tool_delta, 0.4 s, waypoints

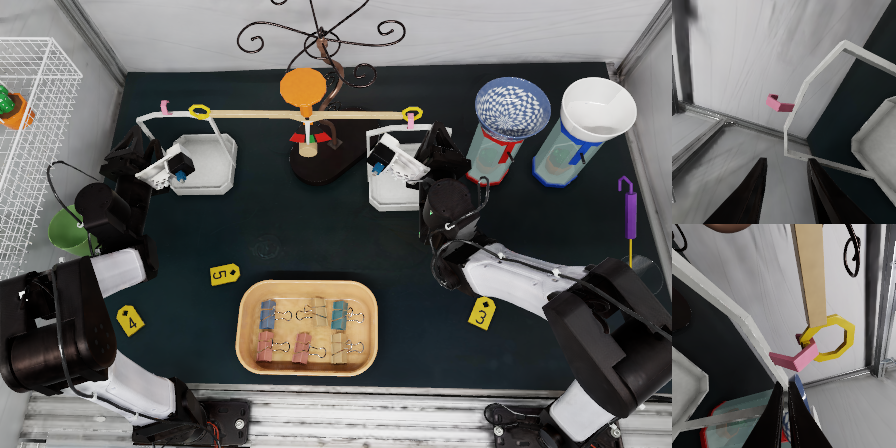R 123 659 441, 6 -1 100, 36 -93 -3, 4. L -391 690 467, 3 1 100, 34 94 -2, 38. Camera 876, -6 92 39, 100 7 0

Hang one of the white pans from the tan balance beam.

R495483495499502501496 L500500500500500500499
